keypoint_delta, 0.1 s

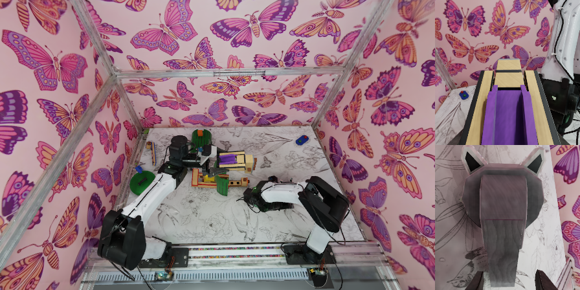R 318 831 329, 75 57 34, 65 -74 -18, 45. L 26 579 380, 100 5 -1, -2 22 -98, 66. Camera 888, -1 78 62, 100 1 0

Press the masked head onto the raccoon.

R503507505495509495503505491 L500500500501491540499509460
